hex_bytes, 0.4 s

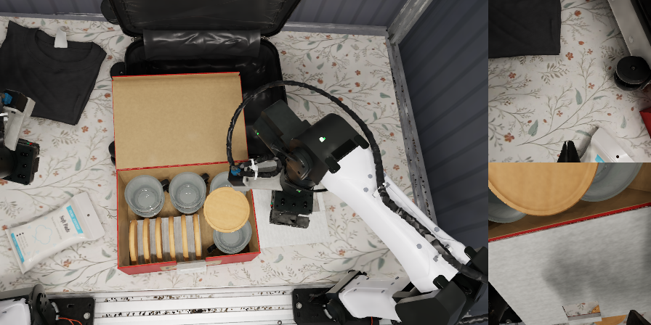R 163 699 202, 1 100 -2, 12 2 99, 93. L -311 704 278, 13 83 55, 98 -1 -22, 0. Camera 886, 11 93 36, 99 -12 0

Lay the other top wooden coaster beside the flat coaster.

9637978B581F7DE6C7000800800800800800800FFF
